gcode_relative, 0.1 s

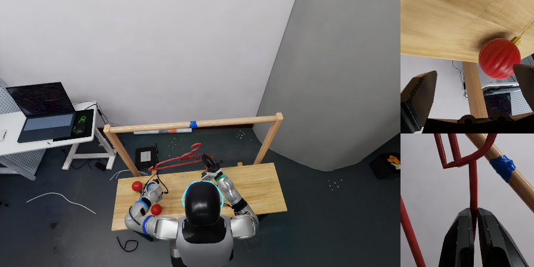R 334 -7 309, 77 58 27, 16 -58 80, 7. L 280 315 66, 41 46 -78, -64 76 11, 79. Camera -146 10 1238, 55 0 -83, -2 -100 -1

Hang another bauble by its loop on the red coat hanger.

T1 G91 G1 X-0.9 Y-1.0 Z-0.6 A-0.2 B-0.2 C-0.5 S0.0
T2 G91 G1 X-3.6 Y4.2 Z-1.1 A1.9 B0.9 C-0.1 S79.8
